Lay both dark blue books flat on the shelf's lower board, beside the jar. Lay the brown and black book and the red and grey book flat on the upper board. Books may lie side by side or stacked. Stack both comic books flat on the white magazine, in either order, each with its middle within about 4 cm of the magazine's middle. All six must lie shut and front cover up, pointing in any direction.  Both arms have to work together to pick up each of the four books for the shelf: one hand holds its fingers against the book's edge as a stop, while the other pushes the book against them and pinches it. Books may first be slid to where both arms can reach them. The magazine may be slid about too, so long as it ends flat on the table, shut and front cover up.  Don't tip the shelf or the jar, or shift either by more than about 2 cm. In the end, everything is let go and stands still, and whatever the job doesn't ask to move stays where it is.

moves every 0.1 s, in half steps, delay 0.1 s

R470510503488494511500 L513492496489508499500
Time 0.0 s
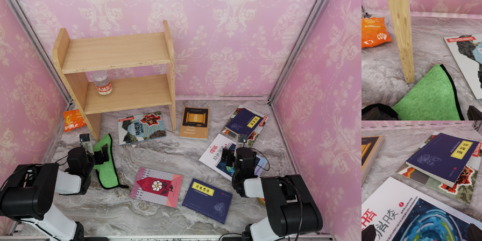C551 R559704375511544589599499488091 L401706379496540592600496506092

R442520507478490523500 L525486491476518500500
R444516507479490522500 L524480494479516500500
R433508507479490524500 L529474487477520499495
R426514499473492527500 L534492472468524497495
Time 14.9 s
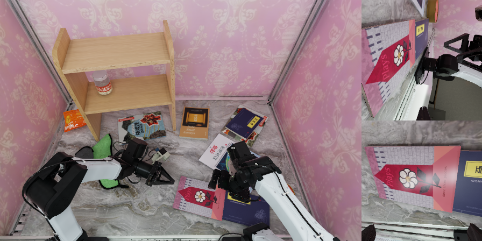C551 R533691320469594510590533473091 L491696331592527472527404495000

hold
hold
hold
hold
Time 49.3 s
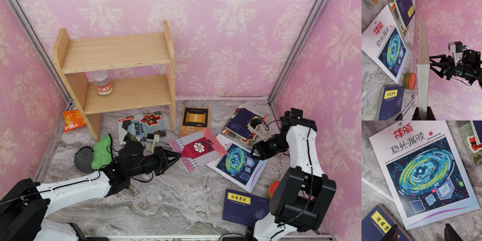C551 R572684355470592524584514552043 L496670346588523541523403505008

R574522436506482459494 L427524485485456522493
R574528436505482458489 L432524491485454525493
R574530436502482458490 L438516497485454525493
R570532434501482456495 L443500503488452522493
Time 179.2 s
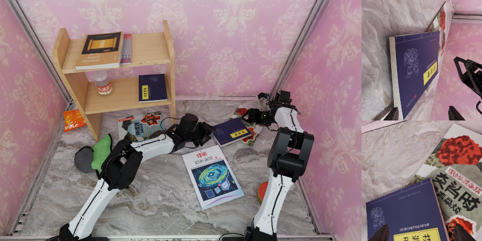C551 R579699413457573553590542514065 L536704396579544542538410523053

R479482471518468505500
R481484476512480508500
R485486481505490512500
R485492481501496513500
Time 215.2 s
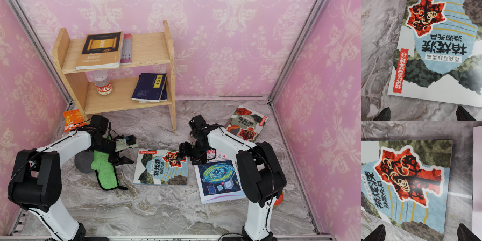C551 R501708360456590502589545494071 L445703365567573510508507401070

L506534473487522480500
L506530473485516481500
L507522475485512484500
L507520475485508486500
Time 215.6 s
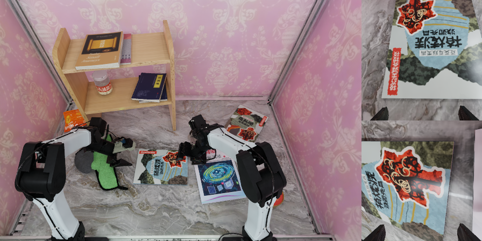C551 R501708360455589502589545495071 L444707364572569503498507400074

L508522476483504491500
L507524475483500493500
L507526475482498495500
L506526473480496496500
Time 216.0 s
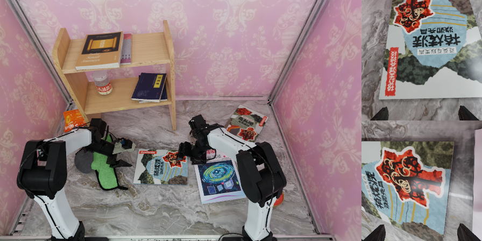C551 R501708360455589502589545496071 L444709364573568502496507400074

L507526472479498495500
L506526473479498495500
L506524473480498496500
L506522473480498496500
L506522473482498495500
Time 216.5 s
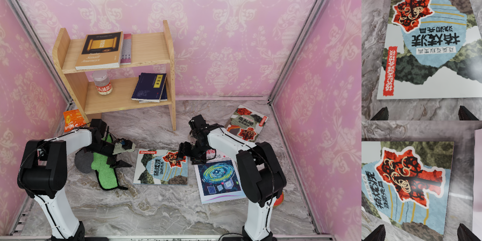C551 R501708360455589502589545496071 L444709364573568501496507400074

L507520475482498495500
L507512481488498495500
L506500492493498495500
L504496496
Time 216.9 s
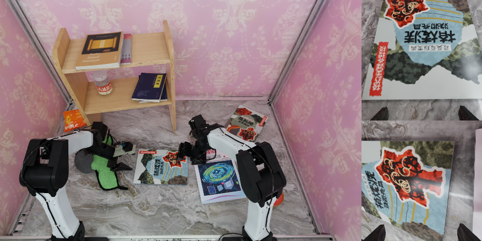C551 R501708360455589502589545495071 L444712361574567498497500400074

L503496497
hold
hold
hold
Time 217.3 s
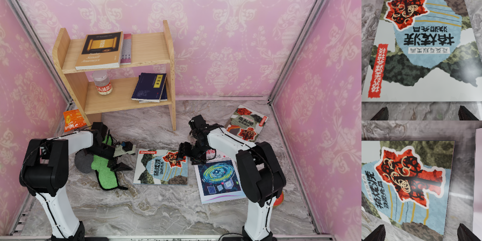C551 R501708360455589502589545495071 L445712361575566498497499400074

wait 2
R492520500501498501500 L501518501
R483540502504494502500 L503536500
R485546498 L506540500
R491544490499496499500 L508538503
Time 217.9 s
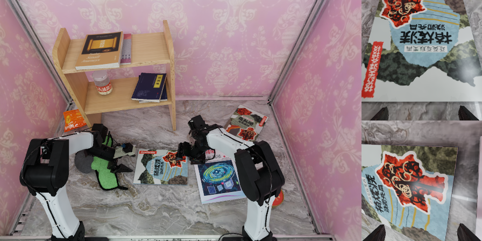C551 R499711361454589503589546497071 L445716359575566496498496400074

R498530489 L511526506503500500500
R499522493 L512520505501500501500
R500522492 L514520504
R503526489 L513524502
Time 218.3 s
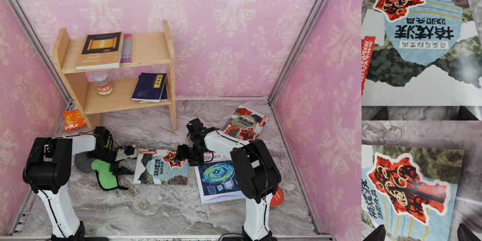C551 R499714361454589503589546498071 L446718359575566496498497400074

R504528486 L513524499499502501500
R504528486 L513524496
R504528486 L514522495
R504528486 L514522495498502504500
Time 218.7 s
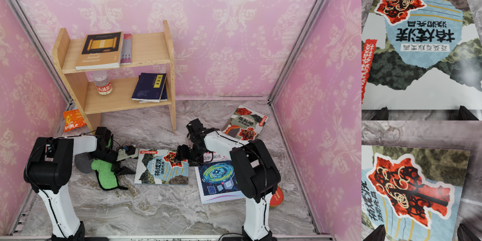C551 R499714361454589503589546498071 L448718359576564497498497400074

R499526484497498500500 L514522495
R495524483497498503500 L520522495
R491524484 L524522494497504503500
R487522485497496506500 L527522494
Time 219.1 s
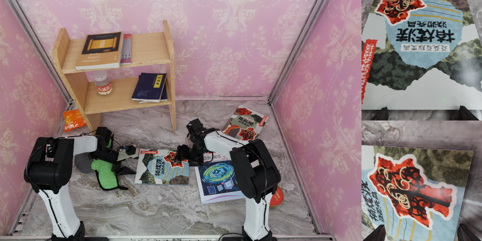C551 R499714361454589503589546498071 L448718359577564497498497400074

R479520486498494510500 L530522494
R474518486499494511500 L534522493500506500500
R469488493505492514500 L537522493500506500500
R463460498508492517500 L537522493500506500500
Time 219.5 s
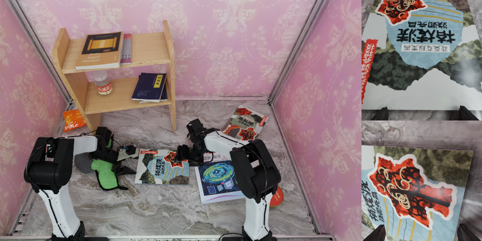C551 R499714361454589503589546498071 L448718359577564497499496400074

R462452499509492519500 L537522493501506501500
R463448498508494515500 L536522492501508501500
R465440500508494512500 L532524493501508501500
R463434498508496506500 L527524491503508503500
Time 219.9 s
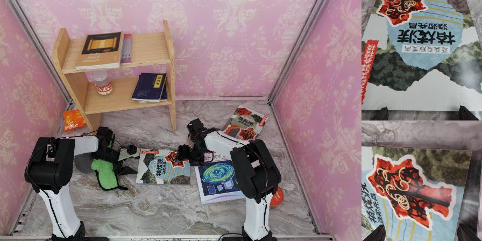C551 R500714361457590503590543497071 L450717359578563497499495400074

R460428498508496503500 L523522490503508503500
R452432498507496496500 L520524490501508504500
R446438497503494492500 L520524490501508504500
R457438501508492506500 L529520493501508504500
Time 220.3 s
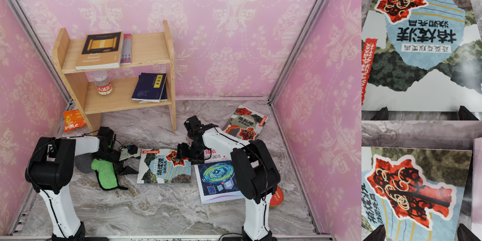C551 R500709361466594503594534497071 L451717359578563497499495400074

R471446504514492522500 L539518492501506504500
R493464498511492525500 L555516496503506506500
R509466492509492525500 L567516499505506509500
R510460496509492525500 L569520499507506510500
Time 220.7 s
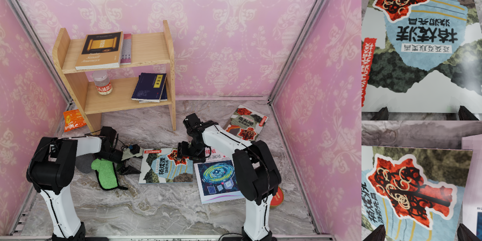C551 R504708361468595503595532496071 L456717360578562496498496400074

R507460499511490527500 L567524496504506510500
R506482503514488536500 L553528493501506510500
R514506506515490543500 L537534493499502511500
R539518492507496523500 L511536501498496515500
